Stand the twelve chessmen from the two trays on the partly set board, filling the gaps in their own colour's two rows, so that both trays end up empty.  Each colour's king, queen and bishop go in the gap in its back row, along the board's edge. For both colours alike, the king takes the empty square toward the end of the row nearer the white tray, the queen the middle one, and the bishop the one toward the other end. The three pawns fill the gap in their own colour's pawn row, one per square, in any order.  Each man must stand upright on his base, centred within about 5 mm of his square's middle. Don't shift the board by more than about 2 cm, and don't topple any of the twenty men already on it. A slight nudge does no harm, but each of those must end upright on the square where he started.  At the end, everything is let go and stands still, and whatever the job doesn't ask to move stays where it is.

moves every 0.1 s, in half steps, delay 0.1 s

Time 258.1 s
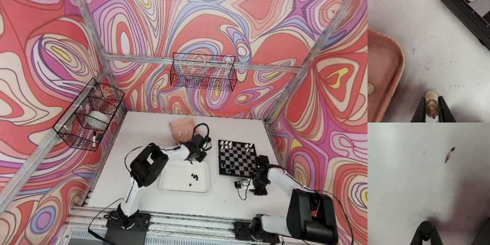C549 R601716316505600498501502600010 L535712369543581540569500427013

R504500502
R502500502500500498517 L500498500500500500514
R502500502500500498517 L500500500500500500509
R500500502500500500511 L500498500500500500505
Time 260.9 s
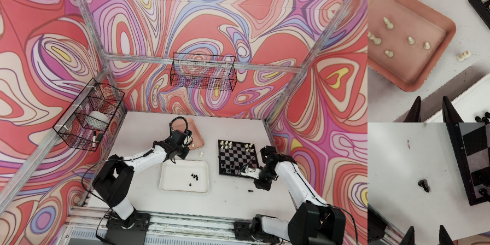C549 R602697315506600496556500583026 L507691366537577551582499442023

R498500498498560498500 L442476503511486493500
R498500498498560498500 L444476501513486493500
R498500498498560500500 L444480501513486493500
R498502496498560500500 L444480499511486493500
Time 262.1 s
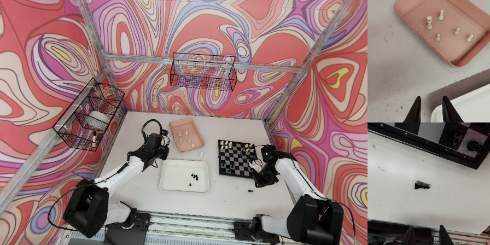C549 R602697314505599489599497517026 L478686366527570566593499463023

R494502501500542504500 L474492498512498497500
R494504501500538504500 L476496498510500497500
R494504501500536504500 L474496498510498497500
R494508501498534504500 L476496500510498497500
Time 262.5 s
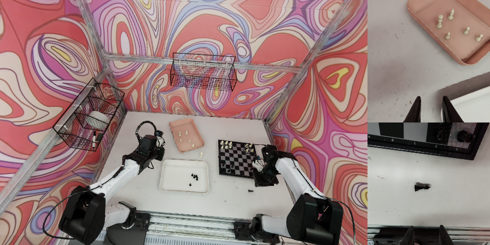C549 R601697314503599489600497499026 L472686365524569568594499467023

R494510501498530504500 L486498499510500497500
R494512501498526504500 L488500501510502497500
R494516501500522502500 L492500501508502497500
R494520501500518504500 L494498503508504499500
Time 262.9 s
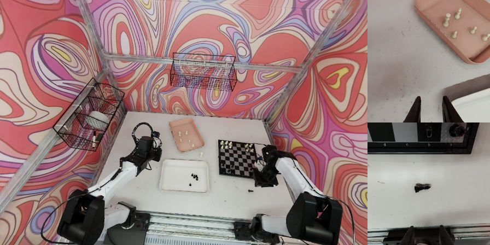C549 R601698314501599488599497487026 L469687365523568570595499470023

R494526499498514504500 L498494502508504499500
R494524497498510504500 L500494502508504499500
R493522495498508504500 L502494500508504497500
R493516495498506504500 L502494500508504497500
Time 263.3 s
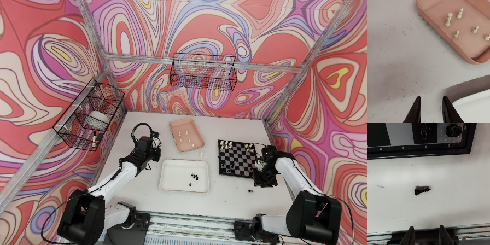C549 R601699314501599488598497482026 L468688365523568570595499470023

R493514495498506504500 L502494500508504497500
R493514495498506504500 L502494502508504499500
R493514495498506504500 L502494502506502499500
R493512495 L502494502
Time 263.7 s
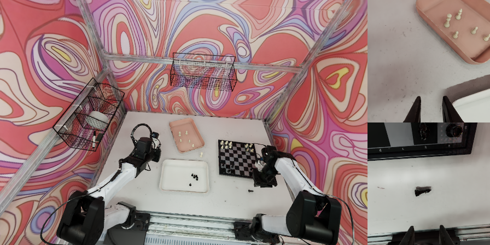C549 R601700314500599488598497481026 L468687365524566571595499469023

R496506496
hold
hold
hold
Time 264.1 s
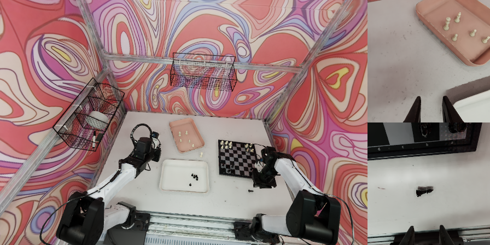C549 R600701313499599487598499479026 L468687365524565572595500469023

hold
R500498500498504500495
R500494500498510500495
R500492498496522500500
R500490500494532501500
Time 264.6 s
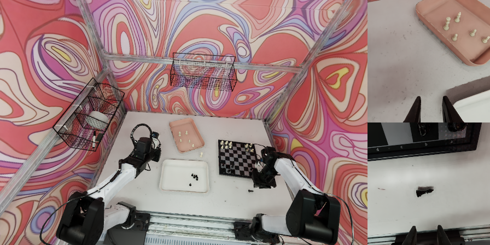C549 R600701313498599487597498476022 L468687365524565572595500469023

R498490502494540503500
R498488504492546503500
R499486506494550505500
R499486506494552505500
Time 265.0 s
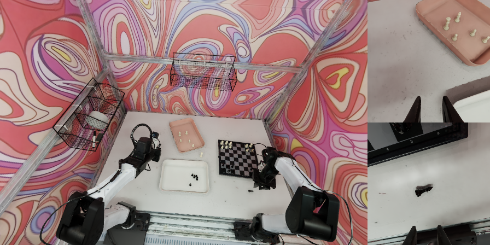C549 R599701313494598483591498458022 L468687365524565572595500469023

R497486506494552505500
R495486507492552505500
R495486507493552507500
R497488506495554507500
